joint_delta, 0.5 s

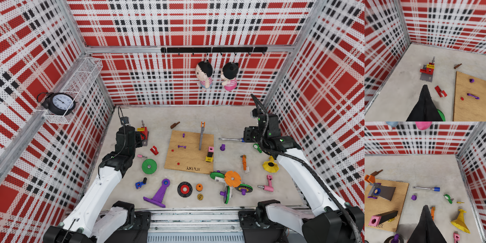R joints 8 65 59 -35 6 6, 340 -271 245, 75 0 -67, 0 -100 -1, 0. L joints -11 55 44 -19 -22 -12, 329 301 247, 86 20 -47, 23 -97 -1, 0. Camera -126 56 880, 64 0 -77, -1 -100 0

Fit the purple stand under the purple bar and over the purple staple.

R535647857020483555501 L455628796070584453500
